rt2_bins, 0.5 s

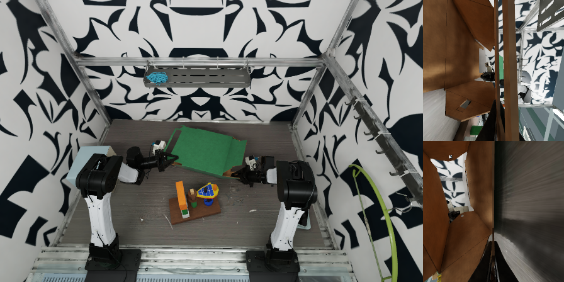R 367 -180 31, 31 82 -48, -12 -46 -88, 2. L 405 102 123, 24 -97 -3, -1 -3 100, 2. Camera -114 -63 914, 62 0 -78, 1 -100 1

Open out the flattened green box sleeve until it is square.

0 125 128 128 129 128 127 255 129 128 128 127 128 127 255
